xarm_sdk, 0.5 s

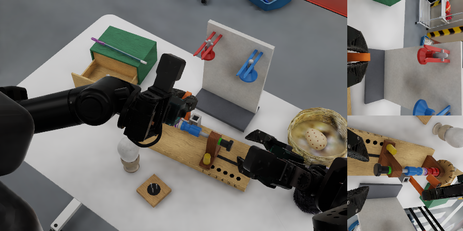R 530 -162 128, 32 74 -59, 81 11 58, 46. L 564 29 151, 79 9 -61, 9 -100 -2, 14. Camera 18 -325 967, 47 34 -81, 59 -81 0
right.set_servo_cartesian([530.1, -161.9, 127.6, 135.6, -34.2, 126.8])
right.set_gripper_position(412)
left.set_servo_cartesian([564.0, 28.6, 151.3, -177.9, -52.5, 3.5])
left.set_gripper_position(128)

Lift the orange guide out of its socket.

right.set_servo_cartesian([530.4, -153.1, 118.2, 135.9, -34.4, 127.0])
right.set_gripper_position(420)
left.set_servo_cartesian([563.9, 28.6, 151.4, -177.8, -52.5, 3.5])
left.set_gripper_position(0)
